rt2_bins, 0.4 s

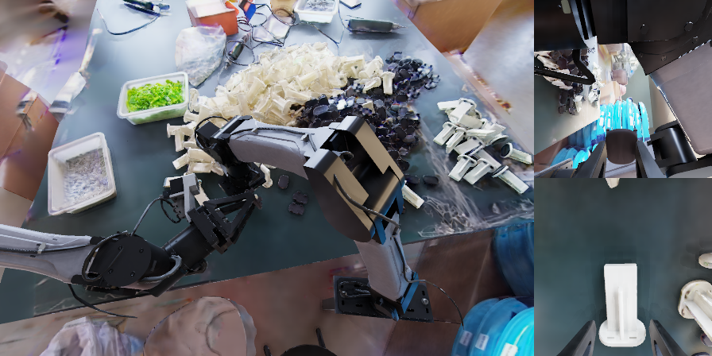R 231 33 38, 2 4 -100, 72 -70 -1, 52. L 115 -13 249, 72 -70 -1, -6 -7 100, 27. Camera -44 -80 628, 48 8 -87, 8 -100 -5

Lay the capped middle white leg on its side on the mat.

0 128 128 120 125 131 130 111 128 128 128 128 128 128 194
